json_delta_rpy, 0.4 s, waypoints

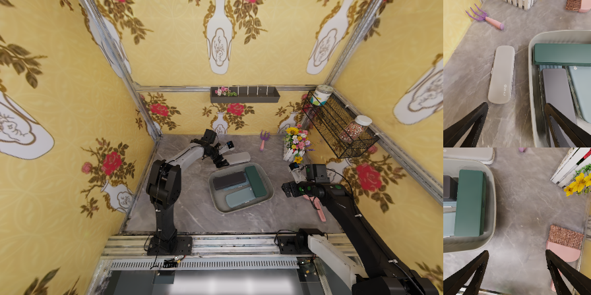R 239 -295 141, 49 8 -87, 24 -97 5, 89. L 424 41 133, 21 -62 -76, -96 -27 -5, 89. Camera -59 61 800, 65 0 -76, 0 -100 -1

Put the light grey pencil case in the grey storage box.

{"right": {"position": {"x": -0.2, "y": 0.1, "z": -0.1}, "rotation": {"roll": 0.0, "pitch": 0.1, "yaw": 0.1}, "grip": 1.00}, "left": {"position": {"x": 67.0, "y": -7.7, "z": -48.5}, "rotation": {"roll": 11.3, "pitch": 6.1, "yaw": -2.8}, "grip": 1.00}}
